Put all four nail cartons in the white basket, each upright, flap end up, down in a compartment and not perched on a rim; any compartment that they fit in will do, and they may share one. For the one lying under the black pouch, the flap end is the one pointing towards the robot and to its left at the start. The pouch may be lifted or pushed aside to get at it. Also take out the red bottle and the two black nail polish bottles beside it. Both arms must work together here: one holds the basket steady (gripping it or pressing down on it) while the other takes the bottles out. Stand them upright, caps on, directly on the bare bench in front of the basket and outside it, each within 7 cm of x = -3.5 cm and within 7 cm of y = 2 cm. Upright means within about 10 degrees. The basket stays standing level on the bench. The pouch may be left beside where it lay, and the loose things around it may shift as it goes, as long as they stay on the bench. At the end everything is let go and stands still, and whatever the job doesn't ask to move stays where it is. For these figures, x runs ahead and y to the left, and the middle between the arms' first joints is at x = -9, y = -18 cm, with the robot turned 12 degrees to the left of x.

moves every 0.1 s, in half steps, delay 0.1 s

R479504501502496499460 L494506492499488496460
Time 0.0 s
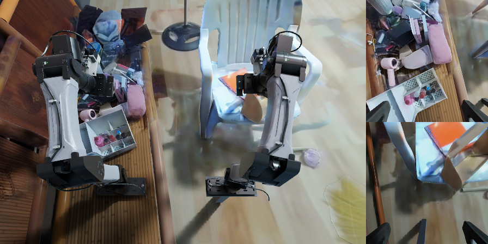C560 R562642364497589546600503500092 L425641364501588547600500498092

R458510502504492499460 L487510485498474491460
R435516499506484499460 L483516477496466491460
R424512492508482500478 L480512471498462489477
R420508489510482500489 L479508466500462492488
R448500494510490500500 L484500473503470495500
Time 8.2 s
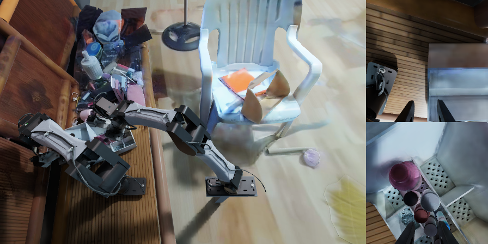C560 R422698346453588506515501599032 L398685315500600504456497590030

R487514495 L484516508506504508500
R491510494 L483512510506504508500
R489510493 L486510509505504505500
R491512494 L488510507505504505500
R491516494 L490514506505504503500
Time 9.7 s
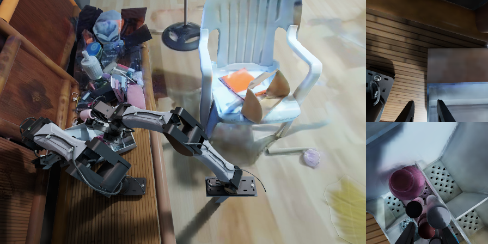C560 R419701345453588506514501599032 L397689315497600505457494590030

hold
hold
hold
R502502500500500498494 L502500500500500498494
R502502500500500498494 L502500500500500498494
R502502499500500498488 L502500500500500498488
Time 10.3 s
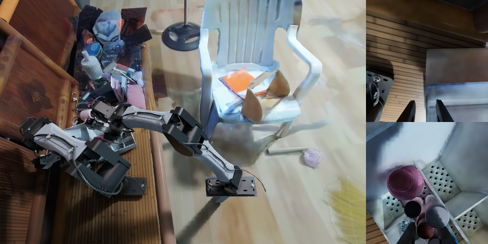C560 R419701345453588506515501599028 L396689315497600505457494590026

R500502498500500500488 L502500500500500500488
R502502499500500498488 L502500500500500500489
R502504499500500498490 L502500500498500500492
R502502499500500498494 L500500498498498500493
R503502497499498498494 L500500498498498500495
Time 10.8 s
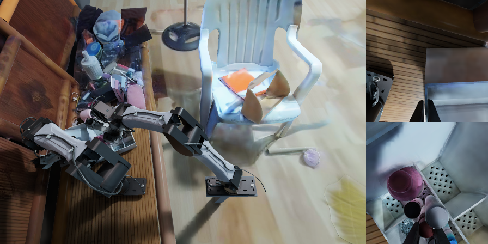C560 R419701345453588507515500599019 L397689315497600506457494590005

R503502497498498500494
R503502497498498500504
R502502499
R507474498501500502500 L502500499500498498504
R511444497504500509500
R511442497504500509500
R514418495505500512500
R511392497508500518500
R517372498509506521500
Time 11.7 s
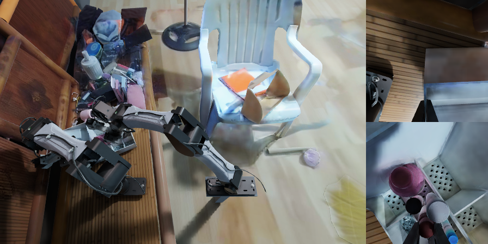C560 R420698344452588507515500599019 L396689315497600506457494590003

R520360501509510521500
R537384482505520514500
R555416460499526504500
R556444454496524499500
R549456442496522499500
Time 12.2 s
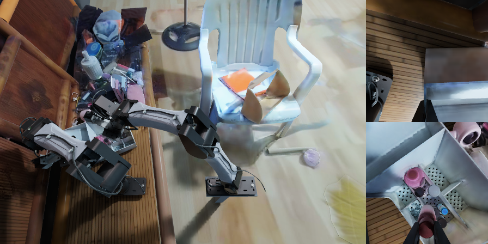C560 R425685341449585512522499598019 L396689315497600506457494590003

R546458437499522504500
R547456433499524506500
R533466432500520510500
R519480439501516515500
R511486464503514515500
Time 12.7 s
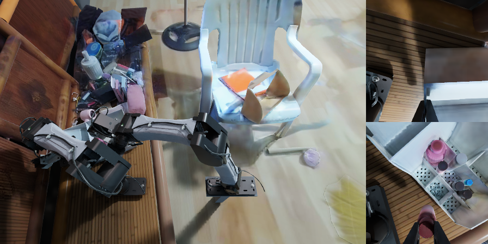C560 R433686325455588514530500595019 L396689315497600506457494590003

R504504483503510513500
R500510500504510515500
R501516504505508514500
R499514504503506513500
R489494503504504515500
